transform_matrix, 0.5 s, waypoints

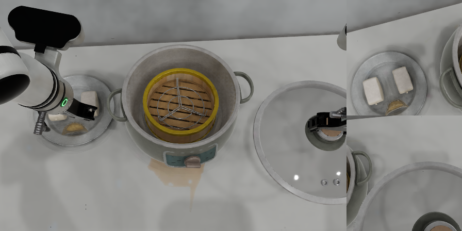R 335 -264 223, 28 -5 -96, -20 -98 0, 48. L 433 173 186, 29 -7 -95, -33 -94 -3, 21. Camera 112 37 796, 44 -5 -90, -12 -99 0
right matrix: 0.941 -0.197 0.276 0.335 -0.190 -0.980 -0.052 -0.264 0.280 -0.003 -0.960 0.223; gripper: 0.048
left matrix: 0.898 -0.327 0.294 0.433 -0.321 -0.945 -0.068 0.173 0.300 -0.033 -0.953 0.186; gripper: 0.021

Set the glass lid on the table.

right matrix: 0.936 -0.232 0.265 0.324 -0.223 -0.973 -0.061 -0.278 0.271 -0.002 -0.962 0.117; gripper: 0.003
left matrix: 0.837 -0.362 0.411 0.460 -0.393 -0.920 -0.010 0.071 0.381 -0.153 -0.912 0.175; gripper: 0.020
